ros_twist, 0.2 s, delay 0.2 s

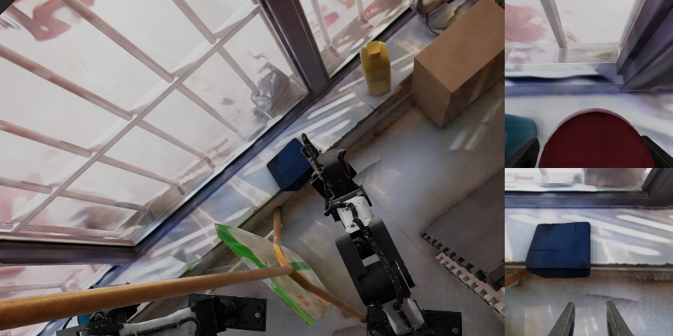R 380 -9 118, 46 43 -78, 68 -73 0, 30. L 10 591 74, 54 47 -70, 66 -75 0, 93. Camera 154 -202 1429, 16 28 -95, 4 -96 -28

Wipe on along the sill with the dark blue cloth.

right_twist: {linear: {x: 0.016, y: 0.067, z: -0.041}, angular: {x: 0.00, y: -0.01, z: -0.03}}
right_gripper: {position: 0.030}
left_twist: {linear: {x: -0.029, y: -0.024, z: 0.046}, angular: {x: 0.02, y: 0.00, z: -0.01}}
left_gripper: {position: 0.094}
